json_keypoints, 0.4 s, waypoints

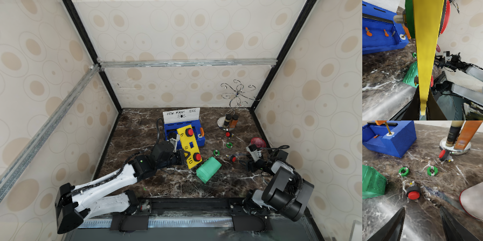R 243 -338 75, 62 46 -63, 53 -84 -9, 65. L 191 13 243, 47 -73 -50, -31 -66 68, 8. Camera -135 40 883, 65 1 -76, 0 -100 -1
{"right": {"points": [167.7, -393.9, 150.3, 219.8, -302.7, 78.3, 265.2, -374.3, 70.8]}, "left": {"points": [135.2, 100.5, 302.7, 187.1, 3.8, 252.3, 195.6, 22.3, 233.3]}}

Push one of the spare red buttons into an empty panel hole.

{"right": {"points": [159.2, -393.8, 114.7, 205.0, -291.4, 54.2, 264.8, -353.2, 55.8]}, "left": {"points": [135.1, 100.6, 302.8, 188.3, 6.5, 249.7, 194.4, 19.8, 236.0]}}
